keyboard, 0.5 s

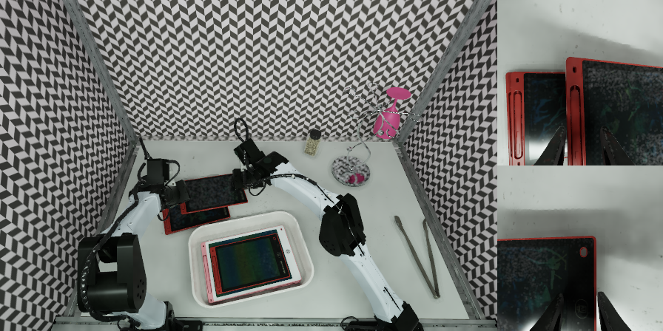R -33 802 573, -38 85 36, 92 30 26, 33. L -224 781 510, 12 84 54, 92 -30 25, 31. Camera 882, 0 77 63, 100 0 0

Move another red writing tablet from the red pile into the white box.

R> d52 r21 s35 k2 e1 l1 x1 L> d45 r23 s31 k2 e2 x1
